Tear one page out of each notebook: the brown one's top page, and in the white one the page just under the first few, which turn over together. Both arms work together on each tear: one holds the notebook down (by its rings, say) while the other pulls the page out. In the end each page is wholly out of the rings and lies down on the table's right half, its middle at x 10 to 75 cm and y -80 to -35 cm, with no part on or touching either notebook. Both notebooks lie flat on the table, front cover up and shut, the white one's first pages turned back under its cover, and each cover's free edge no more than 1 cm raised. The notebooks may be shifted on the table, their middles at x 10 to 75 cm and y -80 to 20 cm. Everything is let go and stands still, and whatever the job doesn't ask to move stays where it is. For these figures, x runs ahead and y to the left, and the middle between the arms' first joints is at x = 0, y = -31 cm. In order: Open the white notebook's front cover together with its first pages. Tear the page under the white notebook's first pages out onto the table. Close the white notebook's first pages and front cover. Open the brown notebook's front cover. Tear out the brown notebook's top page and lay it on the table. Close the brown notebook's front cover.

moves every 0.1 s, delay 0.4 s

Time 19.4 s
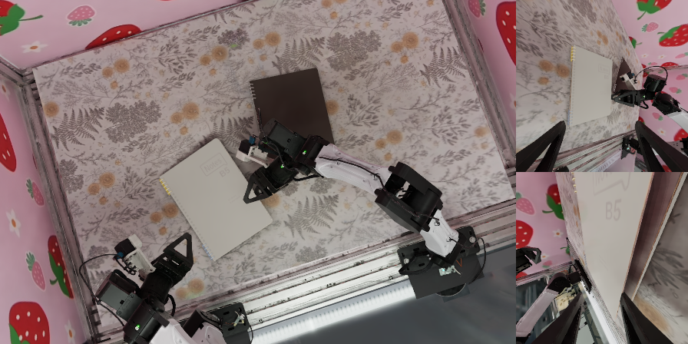C583 R497837272436553445543585531050 L457813245530560574554425539096

R499502502
R500503501
R500504501
R501505501
R501505501
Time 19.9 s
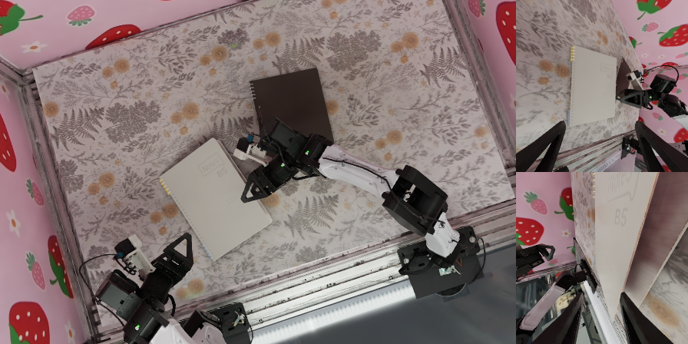C583 R496834272434552445541586531050 L457813245530560574554425539096

R501505500
R501505500
R501505500
R499505503
R498505505
R495506508
R494506510
R493506513
R493506514
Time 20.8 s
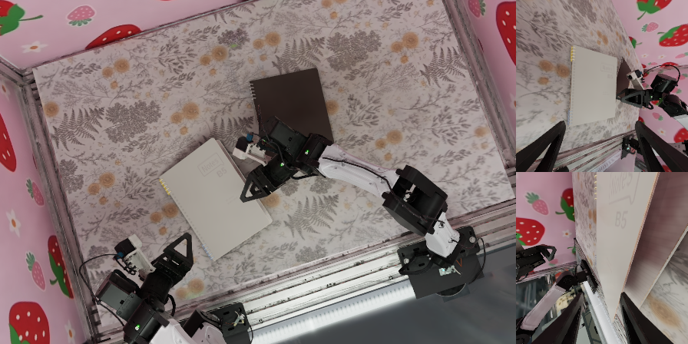C583 R495834273434552445541586531050 L457813245530560574554425539096

R492506514
R494507514
R497507511
R498507508
R497506506
